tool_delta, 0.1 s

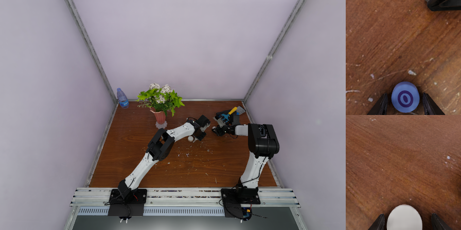R 328 877 580, -39 74 55, 82 0 58, 58. L 197 875 521, 33 89 30, 66 1 -75, 41. Camera 891, 0 78 63, 100 0 0

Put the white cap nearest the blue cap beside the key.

R492497504501497501470 L500500500500500500500
